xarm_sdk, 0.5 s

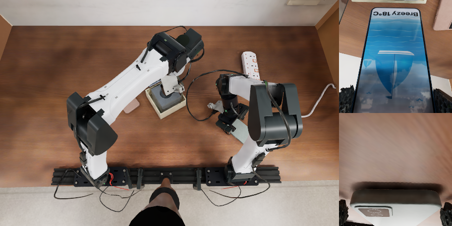R 212 -291 16, -34 -35 -87, 72 -69 0, 90. L 367 39 225, 51 32 -80, -52 85 1, 76. Camera -17 -2 806, 34 -1 -94, 0 -100 1
right.set_servo_cartesian([211.6, -291.1, 16.5, -179.9, 29.1, 46.2])
right.set_gripper_position(848)
left.set_servo_cartesian([366.7, 39.1, 224.7, 179.6, 37.0, -149.0])
left.set_gripper_position(711)

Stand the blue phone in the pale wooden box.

right.set_servo_cartesian([211.7, -291.1, 16.5, -180.0, 29.1, 46.2])
right.set_gripper_position(850)
left.set_servo_cartesian([362.8, 37.1, 204.5, 179.3, 36.9, -149.6])
left.set_gripper_position(329)
